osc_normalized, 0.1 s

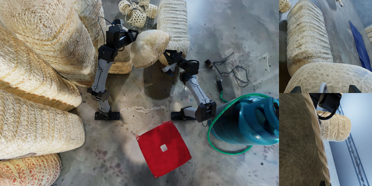R 293 -93 483, 32 85 42, -28 -34 90, 2. L 412 83 483, 72 -61 -33, -19 -63 75, 56. Camera -218 49 1237, 32 0 -95, 0 -100 0

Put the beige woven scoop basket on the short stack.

[0.000, 0.000, 0.000, 0.000, 0.000, 0.000, 1.00, -0.003, -0.003, 0.007, -0.010, 0.003, -0.005, 0.71]
